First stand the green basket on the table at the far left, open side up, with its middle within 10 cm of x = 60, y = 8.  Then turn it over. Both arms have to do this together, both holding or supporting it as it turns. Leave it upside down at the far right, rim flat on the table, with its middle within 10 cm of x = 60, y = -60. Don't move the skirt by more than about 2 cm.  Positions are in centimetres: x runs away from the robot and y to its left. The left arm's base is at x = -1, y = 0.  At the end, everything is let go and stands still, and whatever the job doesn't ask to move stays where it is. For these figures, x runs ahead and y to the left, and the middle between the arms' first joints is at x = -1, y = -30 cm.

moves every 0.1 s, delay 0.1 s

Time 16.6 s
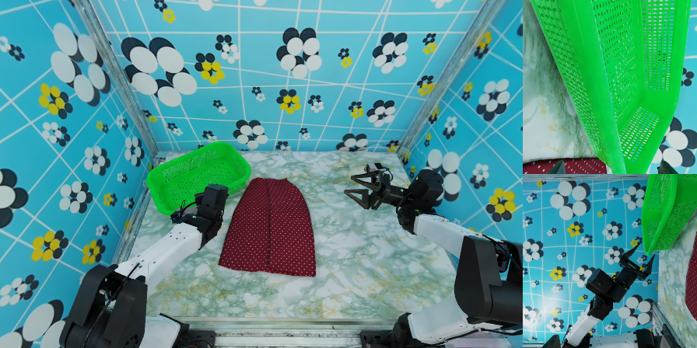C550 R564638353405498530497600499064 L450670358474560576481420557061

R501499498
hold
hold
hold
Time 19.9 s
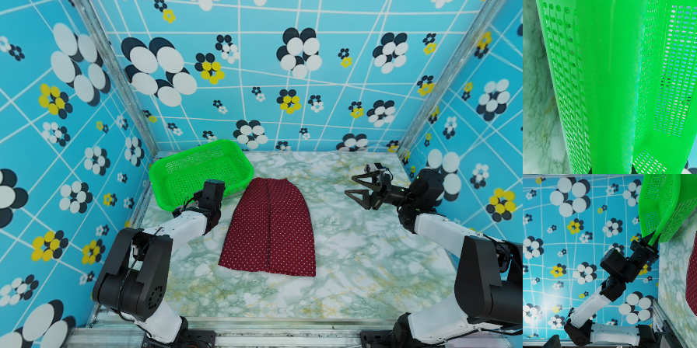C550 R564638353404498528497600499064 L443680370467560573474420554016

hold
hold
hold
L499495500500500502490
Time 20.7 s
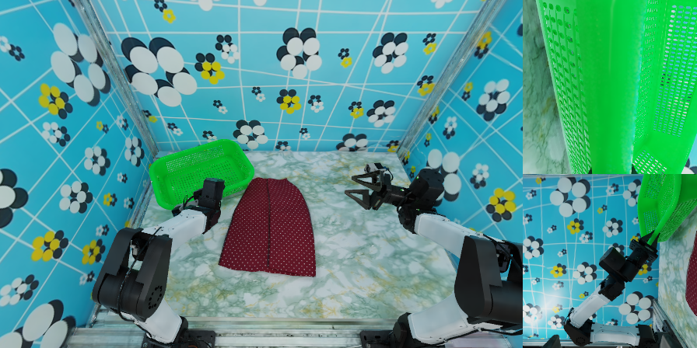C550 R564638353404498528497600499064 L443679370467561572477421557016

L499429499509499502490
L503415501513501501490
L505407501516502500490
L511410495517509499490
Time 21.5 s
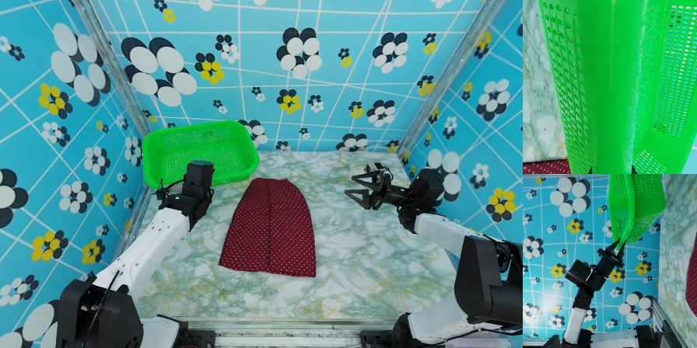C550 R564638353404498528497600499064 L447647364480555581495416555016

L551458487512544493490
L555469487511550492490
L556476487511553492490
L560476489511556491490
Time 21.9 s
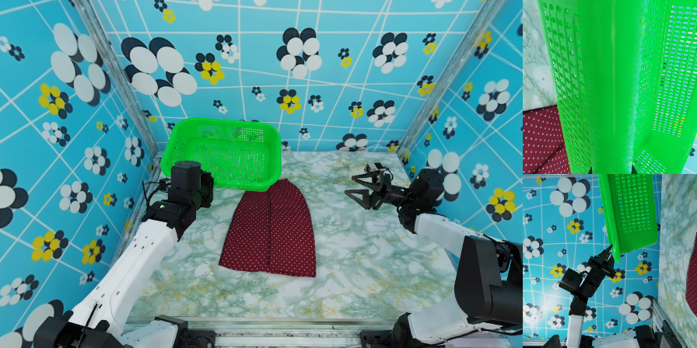C550 R564638353404498528497600499064 L458643360517555582514417553016

L564472489512559490490
L564469492513560489490
L563466494513561488490
L557462492513559487490
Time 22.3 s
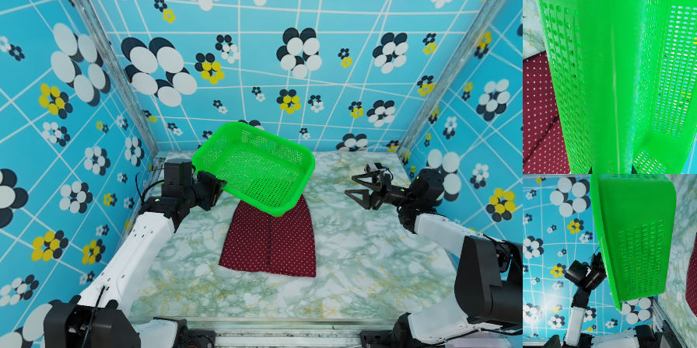C550 R564638353404498528497600499064 L471646360558554561534416543016

L552461489513558486490
L544464484511554486490
L536469480508551486490
L526474477504544487490
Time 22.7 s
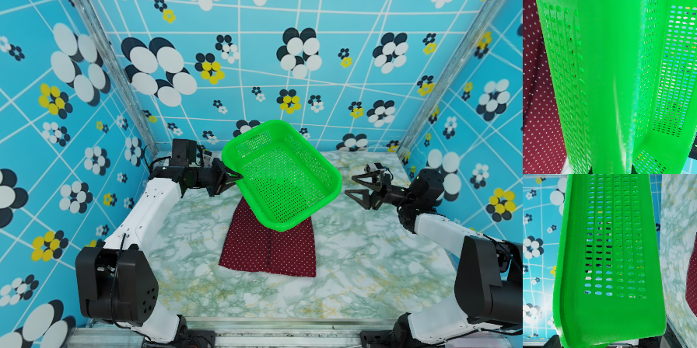C550 R564638353404498528497600499064 L483642363583549528546413517016

L518476475502539487490
L513478472499529486490
L510477471497522486490
L509483473495513489490
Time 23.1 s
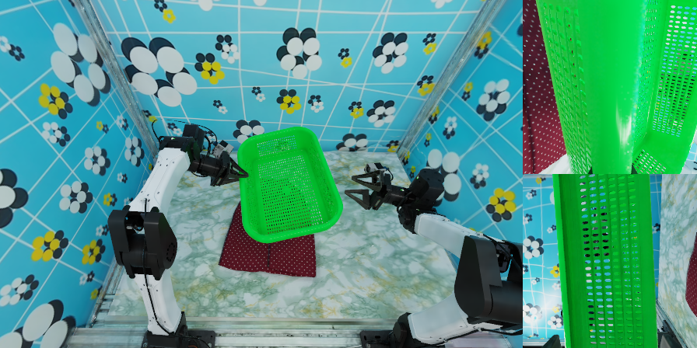C550 R564638353404498528497600499064 L486642362587549502549413499016

L509486479495508492490
L509493484495503494490
L509498489496502497490
L509497491496500496490
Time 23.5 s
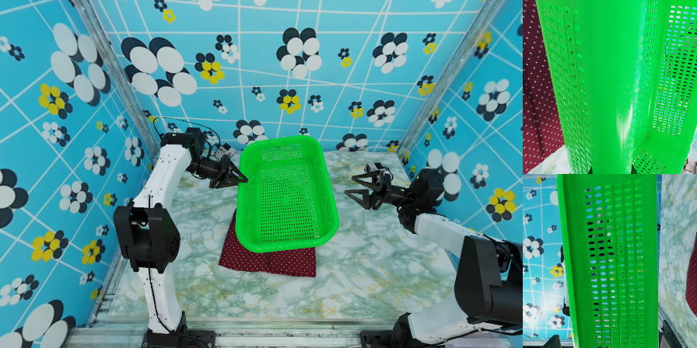C550 R564638353404498528497600499064 L485644359586551497551414497016

L509492492496500495490
L510487492496500493490
L511483492497500492490
L511482492497500491490
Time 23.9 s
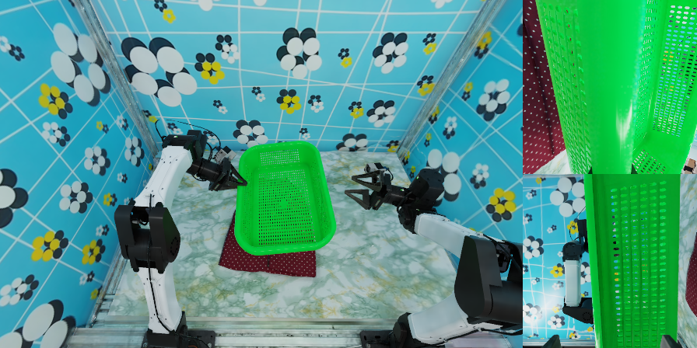C550 R564638353404498528497600499064 L484647359584554496554416497016

L511482492497500491490
L511481492496500491490
L511481492496500491490
L511481492496500491490
L511481492496500491490
L511481492496500491490
L511481492496500491490
L511482492496500491490
L510482493497500491490
L508483495498500491490
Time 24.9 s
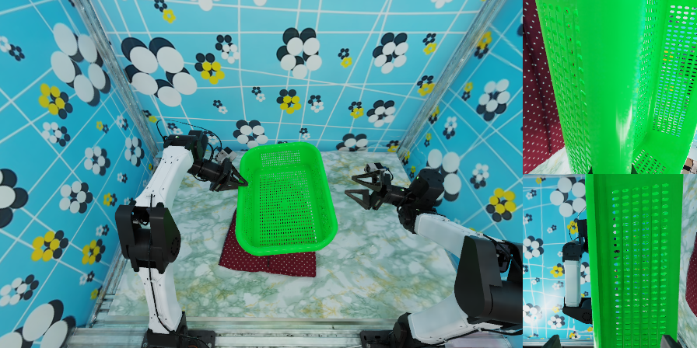C550 R564638353404498528497600499064 L486646358585553495553415499016

L506483496499500492490
L505484496500500492490
L505484496500500493490
L505484497500500493490
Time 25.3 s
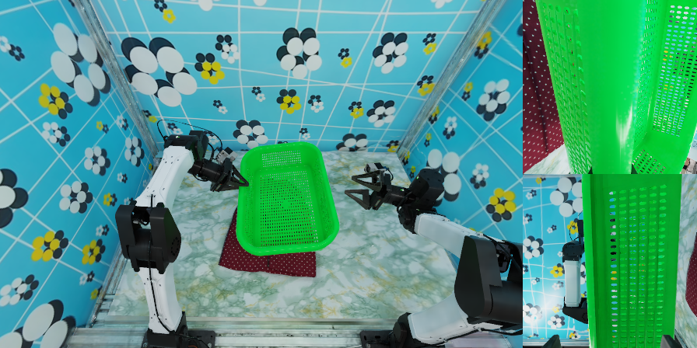C550 R564638353404498528497600499064 L486646358585553495553415500016

L505484497500500493490
L505484497500500493490
L505484497500500493490
L505484497500500493490
L505485497500500493490
L504486498500500494490
L504487498500500494490
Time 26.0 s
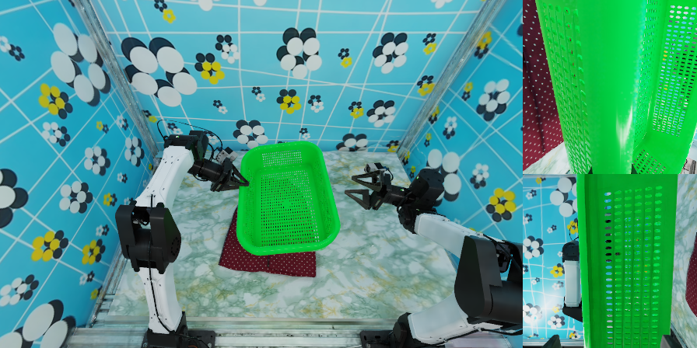C550 R564638353404498528497600499064 L486645358586551494551414500016

L504487498501500494490
L504488498501500494490
L503489498500499495490
L503489498500499495490
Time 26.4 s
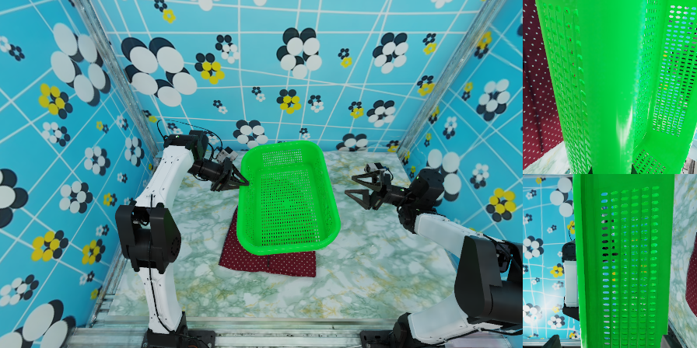C550 R564638353404498528497600499064 L486645358586551494551414500016

L503489498501500495490
L503489498501500495490
L503489498501500495490
L503489498501500495490
L503489498501500495490
L503489498501500495490
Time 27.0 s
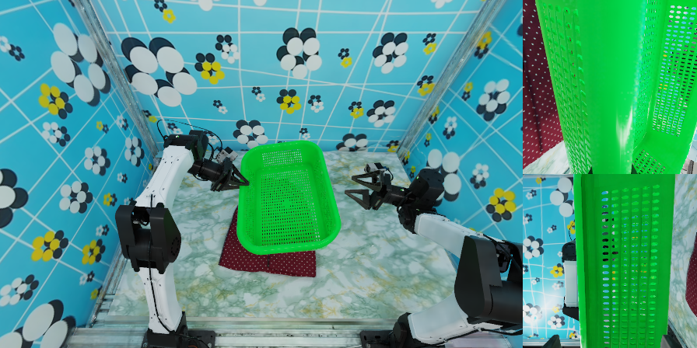C550 R564638353404498528497600499064 L486645358586550494551414501016

L503490498501500495490
L502492498501500496490
L501495499
L501498499
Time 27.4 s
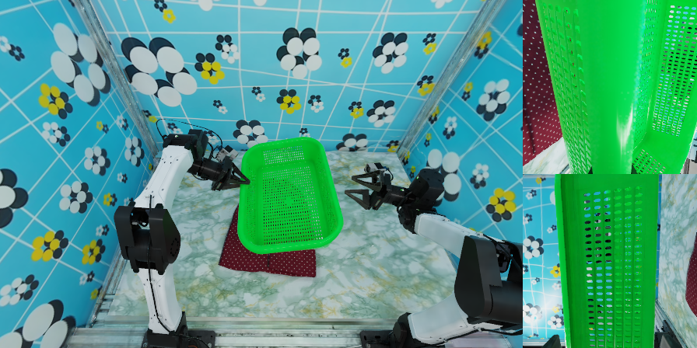C550 R564638353404498528497600499064 L487642357588547495547412499016

hold
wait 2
R495495499500498500500
R491490497500496500500
R482480494500493501500
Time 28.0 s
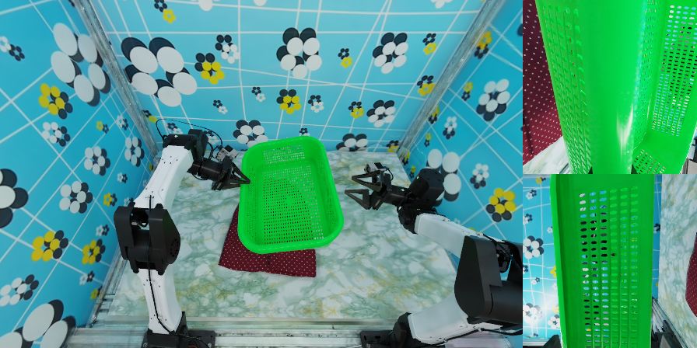C550 R564637353404498528497600499064 L487642357588547495547412500016

R474473490499490501500
R466470487499487501493
R465468486500487500493
R468478489499488500477
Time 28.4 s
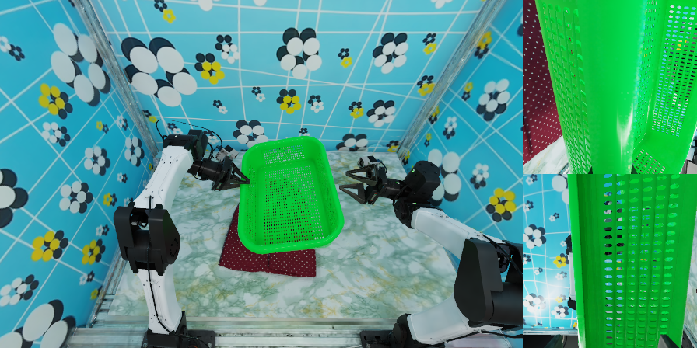C550 R555628351402497518497600501058 L487642357588547495547412500016

R471489491497489500480
R478498494497492500470
R483503497497494500480
R487505499497497500486
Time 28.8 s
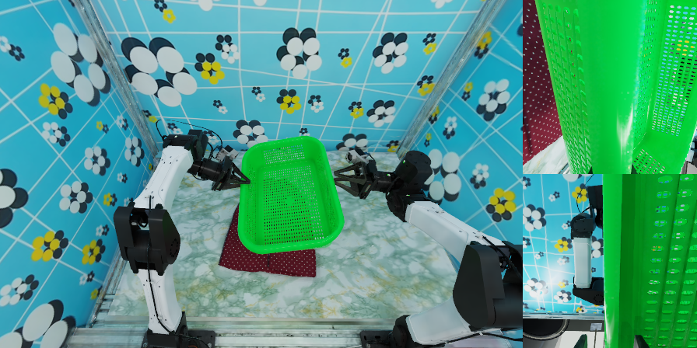C550 R548624349400497509497600501019 L487642357588547495547412500016

R488506501497498500500
R489505501
R491505502
R492505502
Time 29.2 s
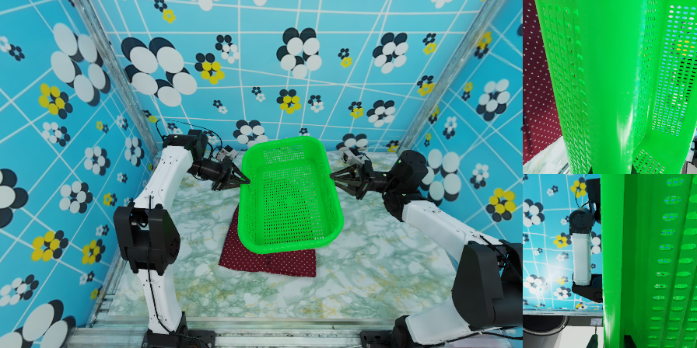C550 R546624349400497507497600501016 L487642357588547495547412500016

R492505502
R492505502497499500484
R493505502497499500484
R493505502497499500491
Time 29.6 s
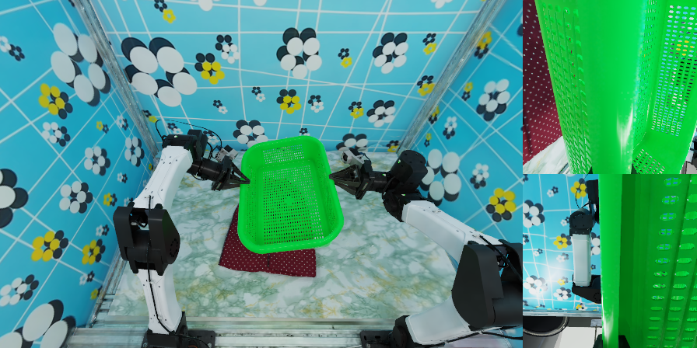C550 R545624349400497508497600501009 L487642357588546495546411500016

R493505501497499500491
R493505502497499500491
R493505502
R493505502
R495505501
R497505502
R499505501
R501505501
R501505501
R501505501
R501505501
R501505501
R501505501
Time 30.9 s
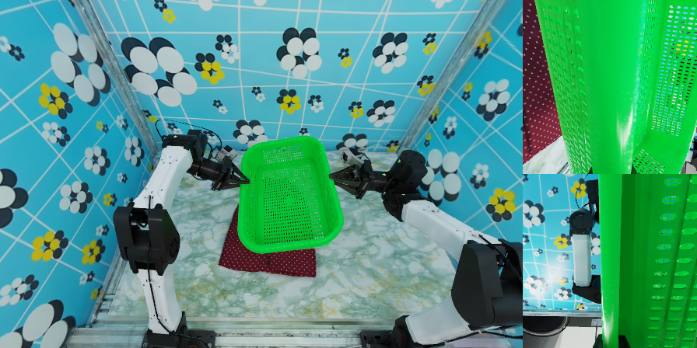C550 R545624349400497507497600500009 L487642357588546495546411500016

R500505501
R500505501
R500504500
R500504500
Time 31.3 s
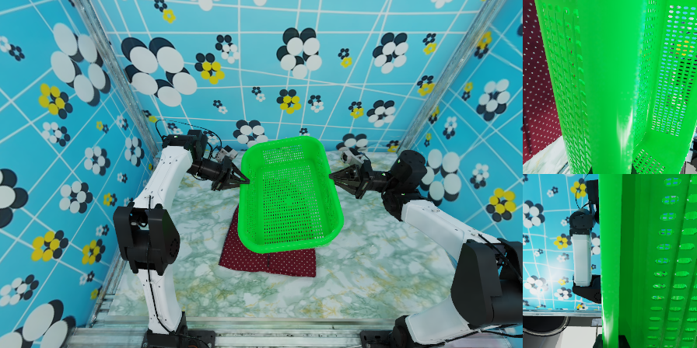C550 R545625349400497507497600500009 L487642357588547495547412501016

R500504500
R500504500
R500504500
R500504500
R500504500
R500504500
R500504500
R500503500
R500503500
R500503500
R500503500
R500503500
R500503500
R500503500
R500502500
R500502500
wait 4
R500500500502499500491 L500497502504500500490
R500499501505498499491 L500496504506500500490
R500496503512499499491 L500490510514500500490
R500491504519499499491 L501484515520500499490
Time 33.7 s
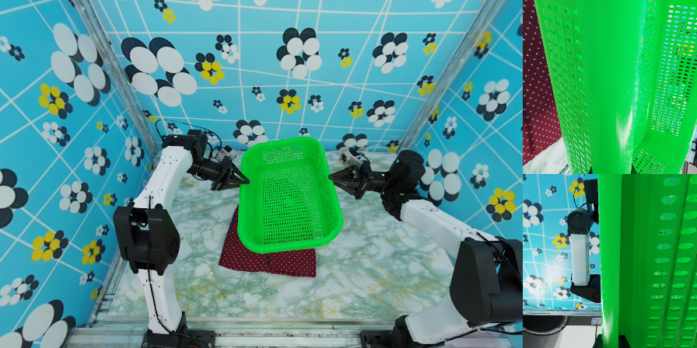C550 R546626350400497506497600502009 L487643358588547496547412499016

R500486505527500499491 L501476520529500499490
R500483507534500498491 L500469523536500499490
R500480509543501498491 L500462527544500499490
R500479512549502498491 L500457531550500499490
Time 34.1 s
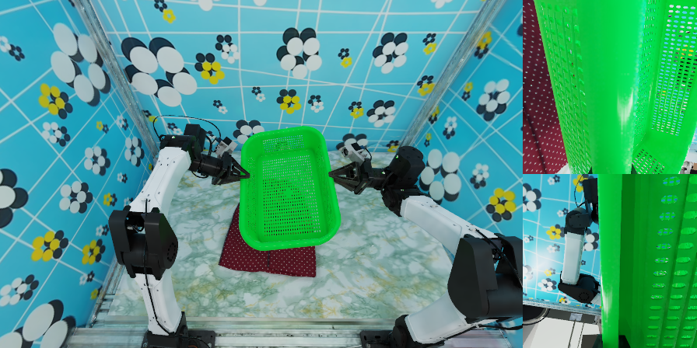C550 R546623352400497505498596527010 L487637364588546508547415477016

R500481515555503497491 L500453533556501500490
R500482517559503497491 L500450535561501500490
R500482521565504497491 L500447534566501499490
R500483523568505497491 L500444532570501499490
